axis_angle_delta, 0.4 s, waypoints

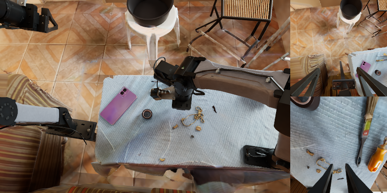R 157 -49 47, -1 -3 -100, 100 1 -1, 30. L 276 436 304, 47 -3 -88, -4 -100 1, 92. Camera -84 -1 715, 35 14 -93, 16 -98 -9

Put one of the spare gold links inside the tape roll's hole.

right position: -7.8 -8.0 0.1; rotation: 0.25 -0.17 -0.95 6.0; gripper: 3.1
left position: 0.0 0.0 0.0
